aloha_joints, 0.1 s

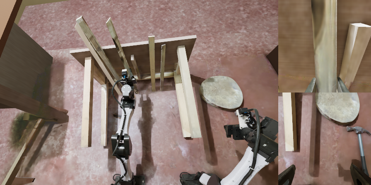R joints -41 91 112 -89 -18 -38, 272 -391 312, 48 -1 -87, 0 -100 1, 92. L joints -6 130 109 25 -9 -2, 680 171 306, 100 4 8, 4 -100 5, 31. Camera 142 -3 1150, 40 11 -91, -3 -99 -14
[-0.109, 2.273, 1.904, 0.444, -0.149, -0.041, 0.33, -0.723, 1.580, 1.957, -1.555, -0.308, -0.655, 1.00]

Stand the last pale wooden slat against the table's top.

[-0.093, 2.308, 1.939, 0.435, -0.114, -0.019, 0.00, -0.723, 1.580, 1.957, -1.555, -0.308, -0.655, 1.00]
